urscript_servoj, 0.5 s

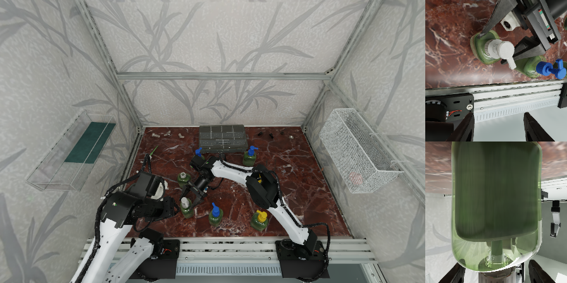R joints 53 141 114 -53 -68 101, 167 185 104, -71 61 -36, -66 -76 0, 60. L joints -20 41 58 -86 17 -32, 99 218 210, 21 -37 -90, 12 -91 40, 47. Camera -115 56 886, 64 1 -77, 1 -100 -1
servoj([0.9306, 2.4619, 1.9884, -0.9220, -1.1889, 1.7707]) # right
rq_move(91) # right
servoj([-0.3542, 0.7201, 1.0041, -1.4951, 0.2915, -0.5510]) # left
rq_move(126) # left

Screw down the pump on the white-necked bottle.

servoj([0.8864, 2.4858, 2.0834, -1.1780, -1.1973, 1.5915]) # right
servoj([-0.4273, 0.7318, 1.0003, -1.3950, 0.1873, -0.8011]) # left
rq_move(127) # left
